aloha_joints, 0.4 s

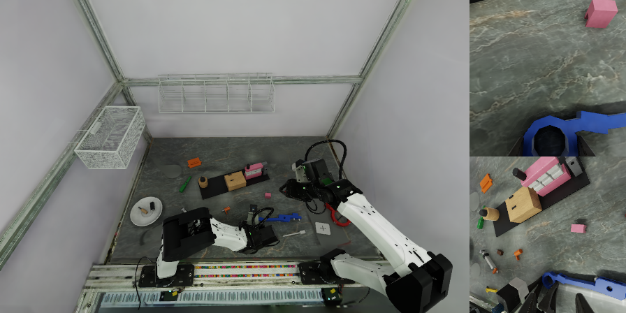R joints 23 65 57 -46 -13 34, 261 -157 198, 44 43 -79, -1 -88 -48, 33. L joints -76 110 54 -9 -40 -60, 196 -38 18, 69 -15 -71, -13 -99 7, 42. Camera -114 58 871, 64 -2 -77, -2 -100 1
[-1.319, 1.926, 0.940, -0.151, -0.699, -1.044, 0.45, 0.403, 1.128, 0.992, -0.804, -0.229, 0.592, 0.35]

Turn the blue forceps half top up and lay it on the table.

[-1.319, 1.926, 0.940, -0.151, -0.699, -1.044, 0.32, 0.490, 0.972, 0.742, -0.466, -0.287, 0.787, 0.37]
